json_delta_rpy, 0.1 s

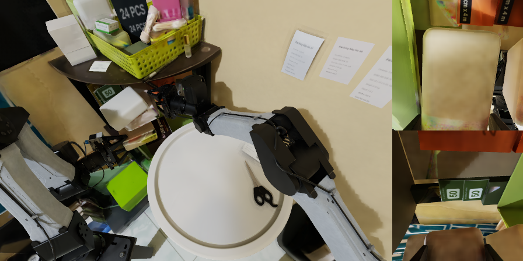R 450 232 142, 30 95 -11, -4 -10 -99, 53. L 321 330 37, 77 -62 -18, 16 -7 98, 63. Camera 30 -5 567, 57 13 -81, 13 -99 -7

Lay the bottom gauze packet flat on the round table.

{"right": {"position": {"x": 0.3, "y": -0.3, "z": -1.4}, "rotation": {"roll": 0.1, "pitch": 0.0, "yaw": 0.3}, "grip": 0.49}, "left": {"position": {"x": -1.8, "y": 1.4, "z": 2.9}, "rotation": {"roll": 0.0, "pitch": 0.0, "yaw": 0.2}, "grip": 0.53}}
